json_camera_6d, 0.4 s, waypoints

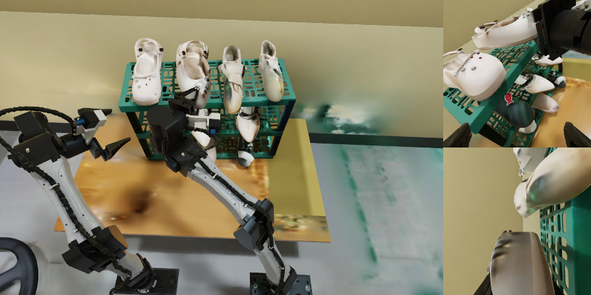R -73 -149 737, 44 -75 49, -2 54 84, 45. L -287 -59 697, 72 -44 55, 57 82 -9, 93. Camera 998, 2 -55 -83
{"right": {"position": [-0.073, -0.149, 0.737], "rotation": [0.899, 0.376, -0.222, -0.017, 0.538, 0.843], "gripper": 0.045}, "left": {"position": [-0.287, -0.059, 0.697], "rotation": [0.409, -0.372, -0.833, 0.567, 0.819, -0.087], "gripper": 0.093}}

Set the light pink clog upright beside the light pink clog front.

{"right": {"position": [-0.085, -0.134, 0.783], "rotation": [0.872, 0.354, -0.338, 0.070, 0.592, 0.803], "gripper": 0.000}, "left": {"position": [-0.288, -0.057, 0.701], "rotation": [0.409, -0.400, -0.820, 0.574, 0.811, -0.110], "gripper": 0.093}}
